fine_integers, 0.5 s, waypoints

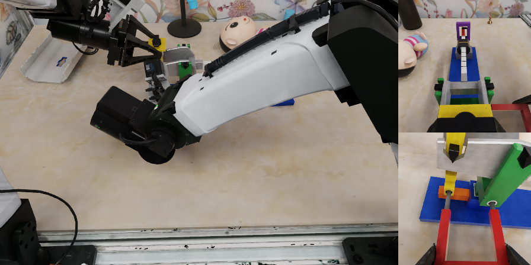R 291 83 65, 87 -6 -50, 5 -98 20, 66. L 390 118 152, 5 -94 -34, -100 -5 -1, 43. Camera -111 36 481, 63 -1 -77, -2 -100 -1
29106,8291,6514,25835,2110,14853,6609,39027,11760,15175,15009,-14381,10594,4320

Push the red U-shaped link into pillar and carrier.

30712,8400,6481,25706,2146,14972,5140,39074,11796,15153,15009,-14466,10483,2800
